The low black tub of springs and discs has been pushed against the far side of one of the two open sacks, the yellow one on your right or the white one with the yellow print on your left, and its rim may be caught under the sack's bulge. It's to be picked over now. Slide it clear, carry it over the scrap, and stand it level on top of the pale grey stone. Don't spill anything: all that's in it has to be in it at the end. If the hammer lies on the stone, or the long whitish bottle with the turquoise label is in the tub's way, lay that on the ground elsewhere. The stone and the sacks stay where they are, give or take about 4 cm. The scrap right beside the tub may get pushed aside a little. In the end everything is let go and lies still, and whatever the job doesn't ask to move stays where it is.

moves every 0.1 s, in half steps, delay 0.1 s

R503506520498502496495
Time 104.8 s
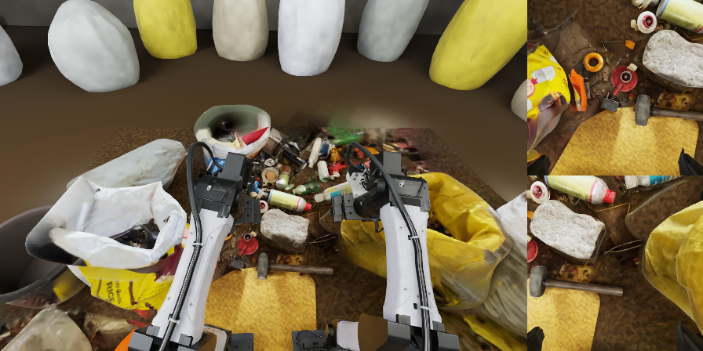C545 R564638351494589545600502508092 L484638346498589545600498507092

R506512540498502492495
R512522585497506482488
R520522617499510474490
R525524639500514468483
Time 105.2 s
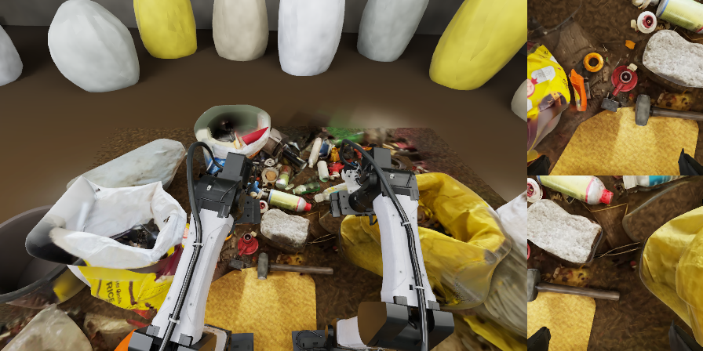C545 R564643359498591541600498510080 L484638346498589545600498507092

R532526648498518464488
R540526652500520460482
R546528653502520458487
R559534641502520458484
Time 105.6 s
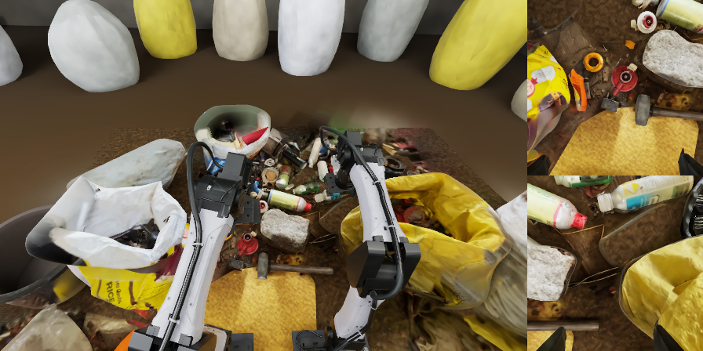C545 R568651384516592536598481506057 L484638346498589545600498507092

R567538632502518458490
R580544612500516460493
R587550597500514462500
R598554577498512464500
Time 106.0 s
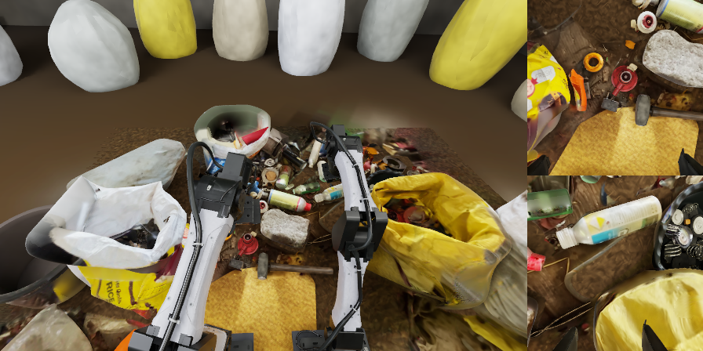C545 R576660406535587534593462500043 L484638346498589545600498507092

R613556566498514464500
R619558556496512466495
R615560552496512468495
R592548537499506472500
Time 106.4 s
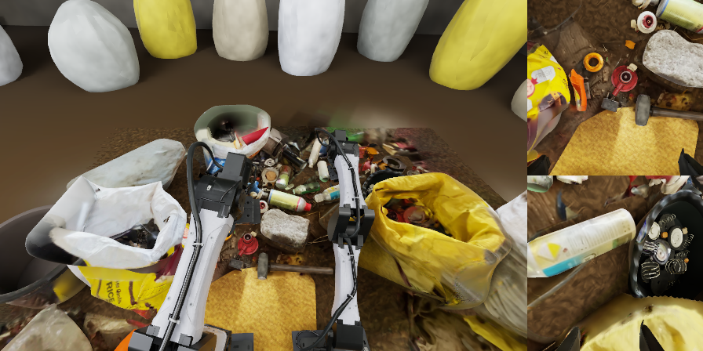C545 R591673418550581530586448496039 L484638346498589545600498507092

R559520521501504480500
R532494510503502486500
R516480509507502490500
R514482509506502492500
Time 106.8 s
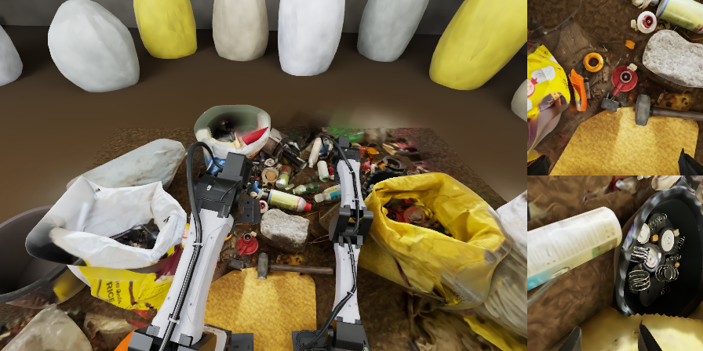C545 R599679421557577527581441496038 L484638346498589545600498507092

R512488507506502494500
R510488509506502496500
R508494506
R506500502
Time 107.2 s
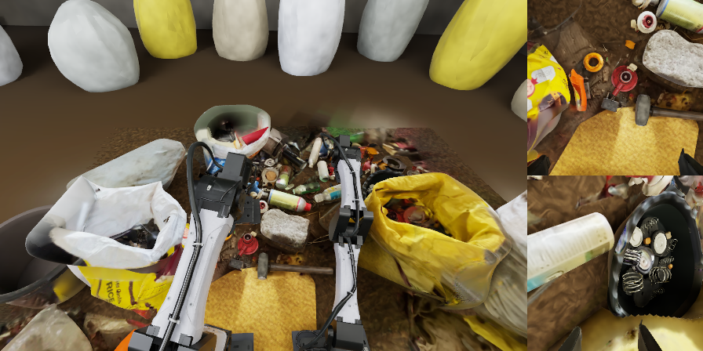C545 R600677422559576529580440495038 L484638346498589545600498507092

R506504500
R504506500
R504502500
hold
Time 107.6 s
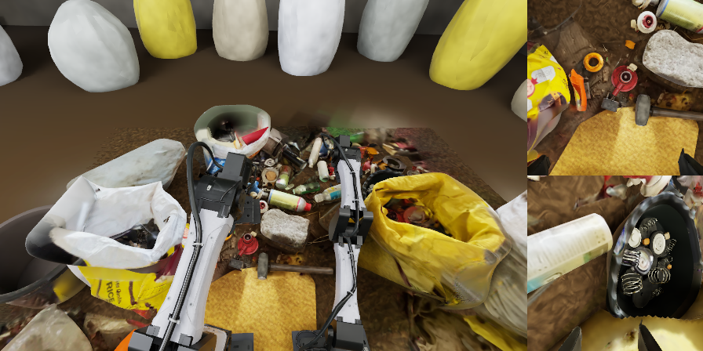C545 R600677422559575529579440494038 L484638346498589545600498507092

hold
hold
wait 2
R508514498498498498500
R518528497
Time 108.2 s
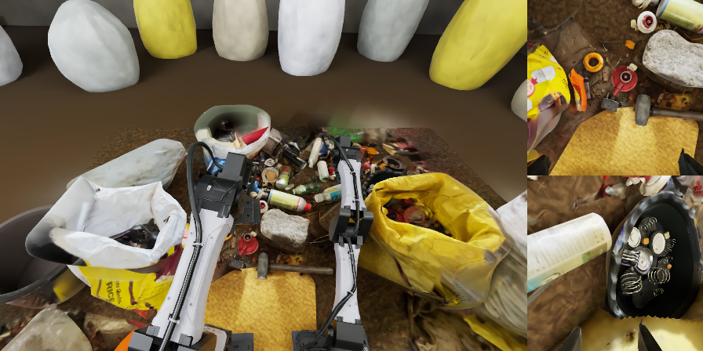C545 R600677422559575529579440494038 L484638346498589545600498507092

R532554494494496496500
R543580486488494495500
R542576462478494495495
R539538474486492495495
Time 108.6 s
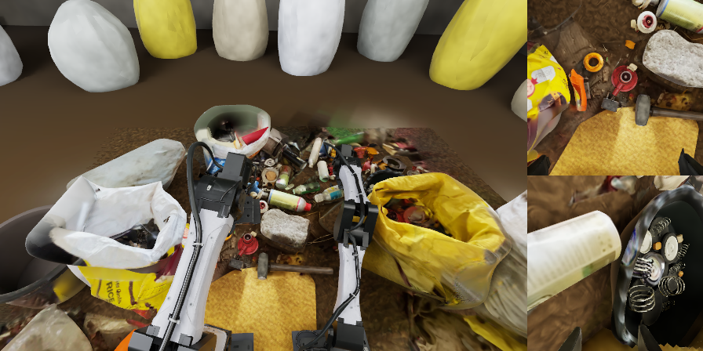C545 R607691423561575527578438496036 L484638346498589545600498507092

R533508488496492496500
R524502491498494496500
R520498497
R520500501
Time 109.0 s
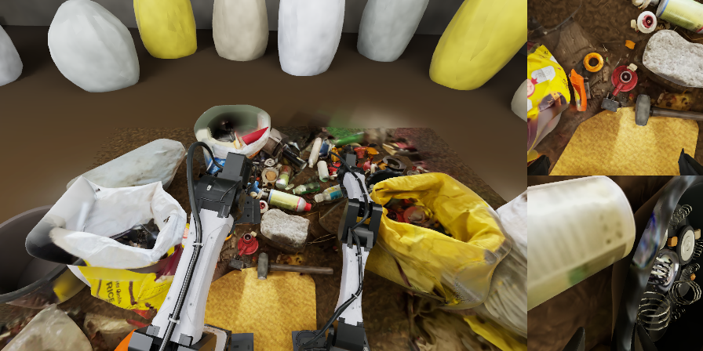C545 R613699422562574525577436500033 L484638346498589545600498507092

R520510503
R522524505
R522536509
R519544511496496504500
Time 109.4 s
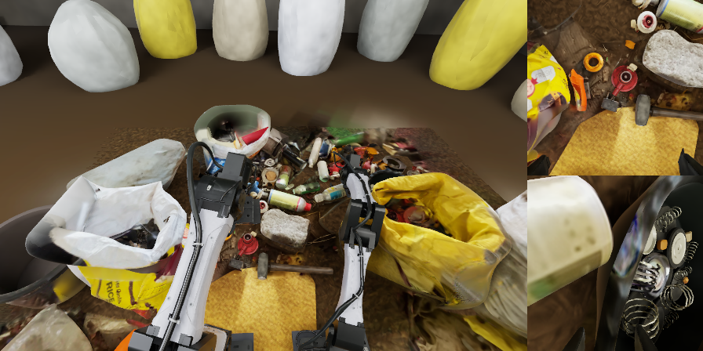C545 R618700423563573526575434499033 L484638346498589545600498507092

R517542513498496506500
R517538513500496506500
R507524510500496504500
R500514506500496504500
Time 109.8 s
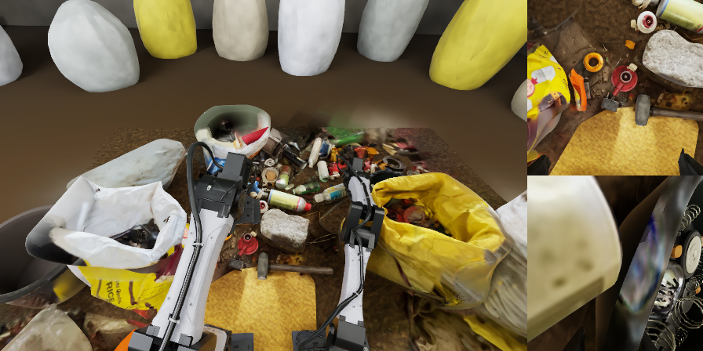C545 R622706424563573525576435500033 L484638346498589545600498507092

R496506504
R496504504
R496504504
R496504504
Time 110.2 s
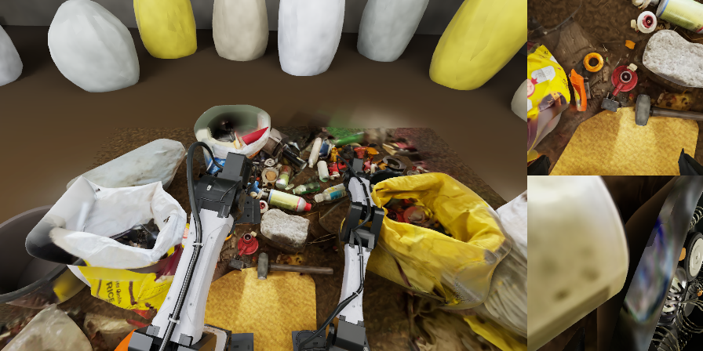C545 R622707425563573525576435501033 L484638346498589545600498507092

R496506502
R498504500
R498504500
R500504500
hold
R500504500500500502481
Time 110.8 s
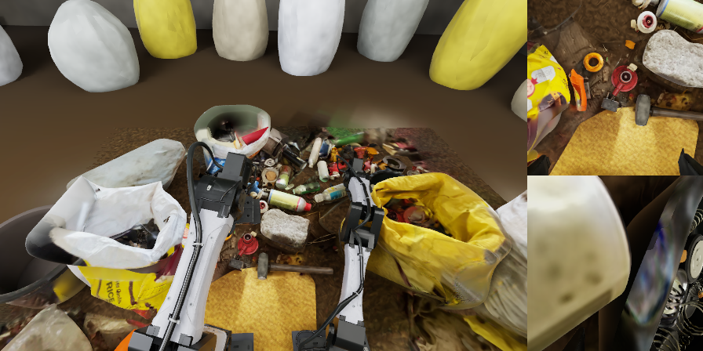C545 R622707425562574526576435501033 L484638346498589545600498507092

R500504500500500502481
R494508500498498502491
hold
hold
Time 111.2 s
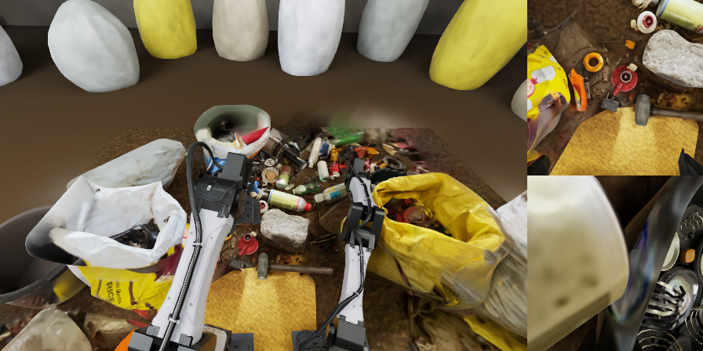C545 R622707425560575527578437500018 L484638346498589545600498507092

hold
R498500498496498496483
hold
R502498496494498496485
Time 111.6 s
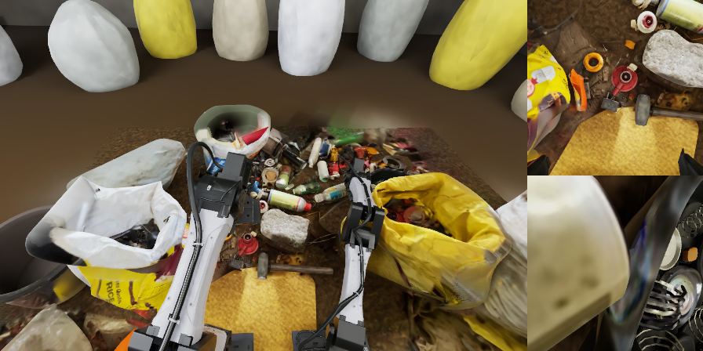C545 R622708425560576527579438499015 L484638346498589545600498507092

R506496494494498492488
R508494494496502494489
R506496494498504496489
R506494496500504496490
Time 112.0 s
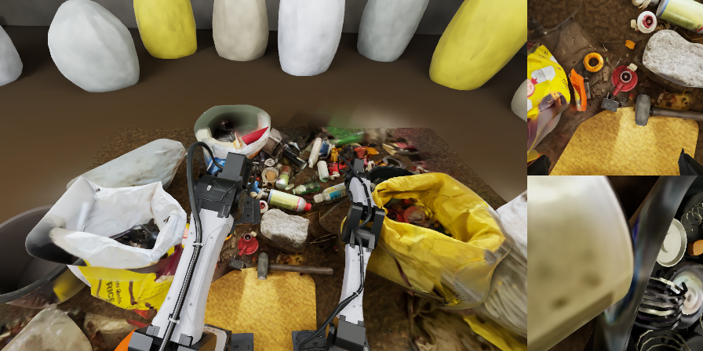C545 R622708425559576527578438502012 L484638346498589545600498507092

R502490502504502498490
R498484506506500500490
R493480510508498502490
R489476515512496505490
R489476515512496505490
R489478513510496505490
R489476511510496507490
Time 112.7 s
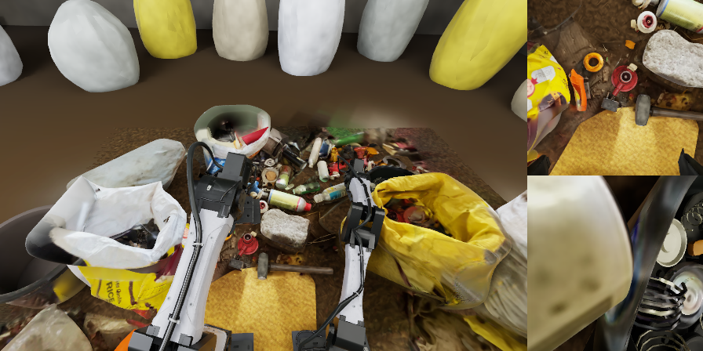C545 R622708426560575528578437502012 L484638346498589545600498507092

R489476511510496507490
R489476511510496507490
R489476511510496505490
R489476511510496507490
R489476511508496506490
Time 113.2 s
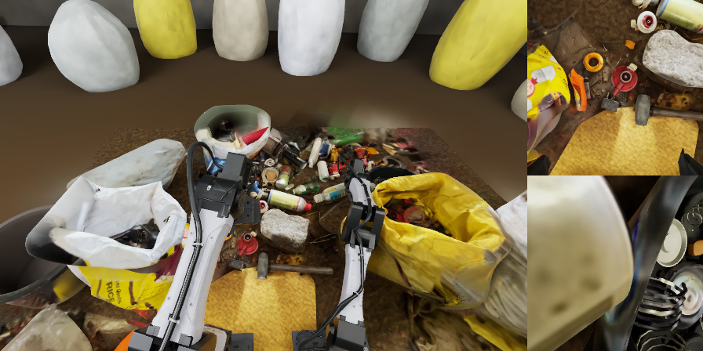C545 R622708426560575528578437502012 L484638346498589545600498507092

R489476511508496506490
R491476512508496504490
R493476510508498504490
R494478508506498502490
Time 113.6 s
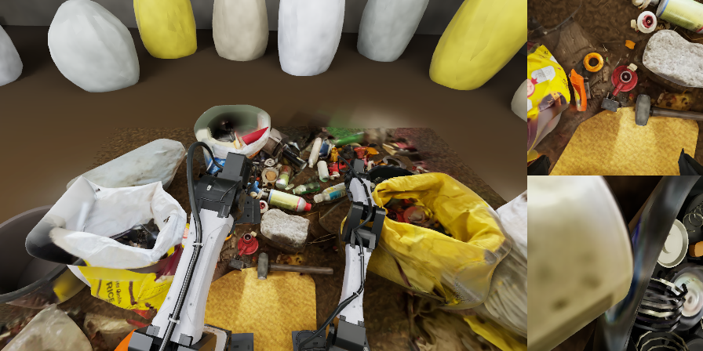C545 R621708426558576530579439502012 L484638346498589545600498507092

R498478506
R502480504
R504480502
R506480500502502494490
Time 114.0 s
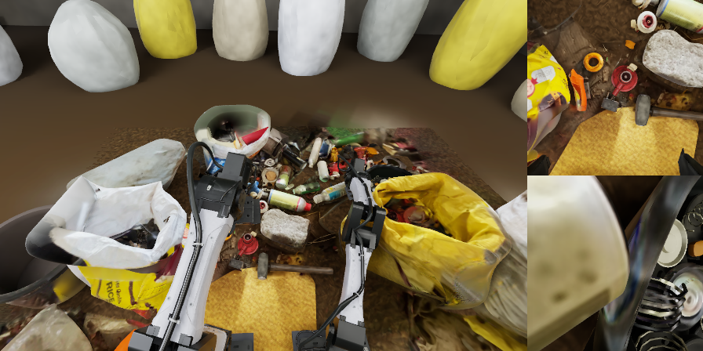C545 R620708427555577532581441502012 L484638346498589545600498507092

R506480500502502494490
R504482500502502494490
R506482500502504494490
R506482500502504494490
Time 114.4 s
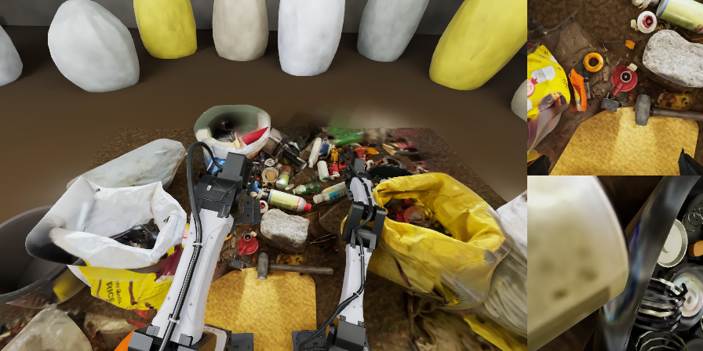C545 R620708427555577532581441503012 L484638346498589545600498507092

R508482502502504494490
R508484502502504494490
R508484502502504494490
R508484502
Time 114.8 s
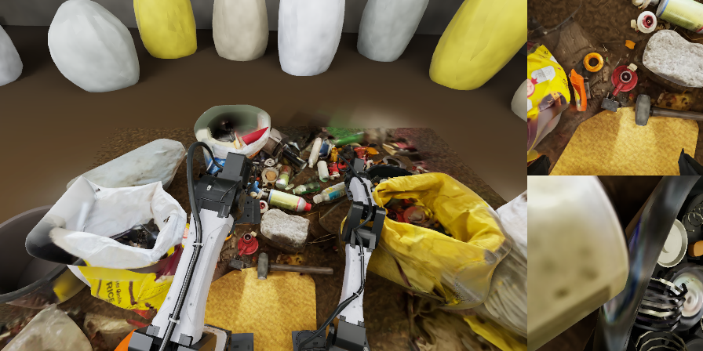C545 R619708427556577531580441503012 L484638346498589545600498507092

R508486502
R508486502
R508488502
R506494500
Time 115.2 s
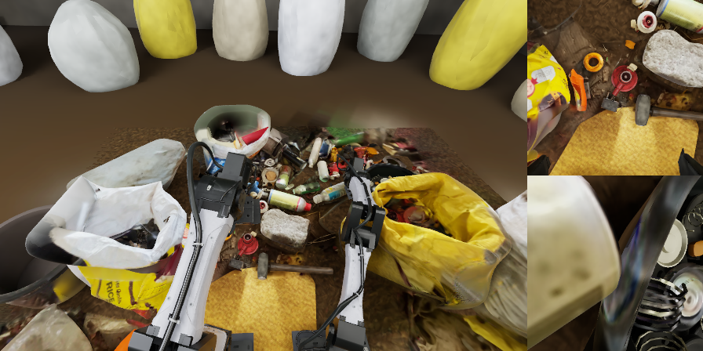C545 R620706427557576531580440502012 L484638346498589545600498507092

R506494500
R506494500
R506494500
R506496500
R506498498
R506498498
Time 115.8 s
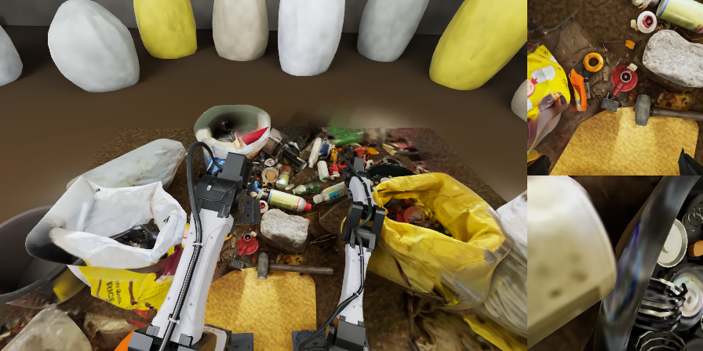C545 R619706427556576532580440501012 L484638346498589545600498507092

R504498498
R504498498
R504498498
hold
R502498504502500500490
R502498508506498500490
R499498514510496503490
R495500518512494503490
R491508512510492507490
R485512511510490509490
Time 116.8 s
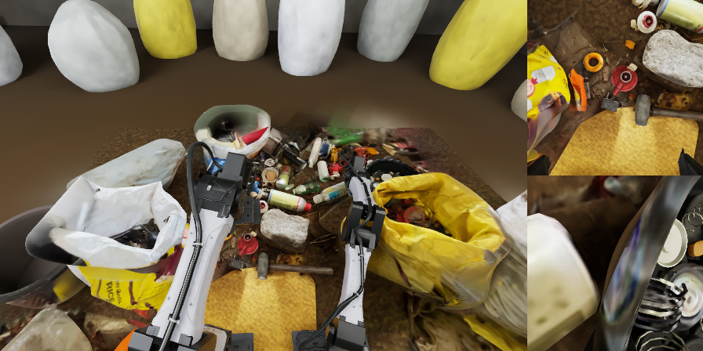C545 R620703431558572538579439496012 L484638346498589545600498507092

R479514513509488515490
R473518515505484518490
R465518516505482522490
R461516522507480526490
